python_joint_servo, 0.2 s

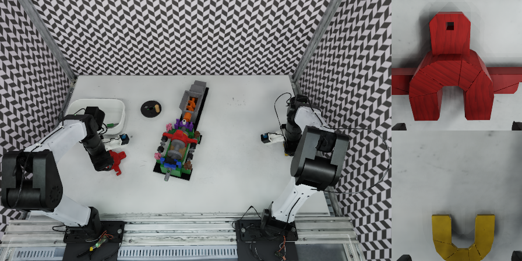R joints -17 104 71 -53 13 -105, 316 -440 49, -1 -24 -97, 100 -4 0, 75. L joints -1 91 58 -59 -2 58, 253 306 52, -4 2 -100, -86 -51 2, 82. Camera -119 -39 880, 52 -1 -85, -1 -100 1
right.servo_j([-0.298, 1.810, 1.244, -0.918, 0.224, -1.833])
right.gripper.move(0.075)
left.servo_j([-0.017, 1.582, 1.010, -1.032, -0.035, 1.016])
left.gripper.move(0.082)

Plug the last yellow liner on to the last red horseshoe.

right.servo_j([-0.306, 1.861, 1.224, -0.863, 0.211, -1.842])
right.gripper.move(0.076)
left.servo_j([-0.015, 1.599, 0.981, -0.960, -0.027, 1.027])
